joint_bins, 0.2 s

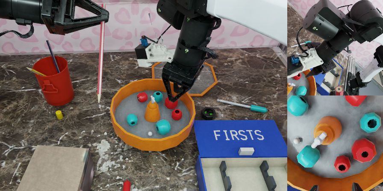R joints 29 123 119 -83 -9 -30, 360 -82 145, -3 16 -99, 85 -51 -11, 37. L joints -11 98 96 -41 71 -3, 358 72 339, 4 -97 -22, -70 -19 69, 6. Camera -56 19 543, 71 -4 -70, -6 -100 0

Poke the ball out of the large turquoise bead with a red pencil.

128 131 131 131 128 162 98 128 128 128 128 128 128 0
